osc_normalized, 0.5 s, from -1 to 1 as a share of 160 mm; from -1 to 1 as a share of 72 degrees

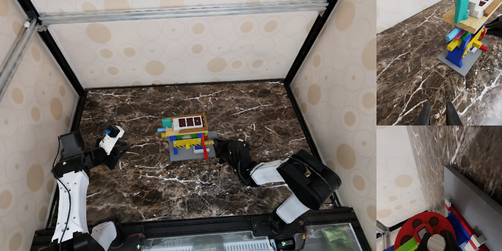R 342 -107 71, 83 37 -43, -47 3 -88, 15. L 278 253 201, 57 -63 -53, -74 -67 0, 19. Camera -113 46 927, 54 -4 -84, -7 -100 0

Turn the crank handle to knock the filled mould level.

[-0.003, 0.048, 0.147, 0.033, -0.038, 0.012, 0.72, 0.000, 0.000, 0.000, 0.000, 0.000, 0.000, 0.60]
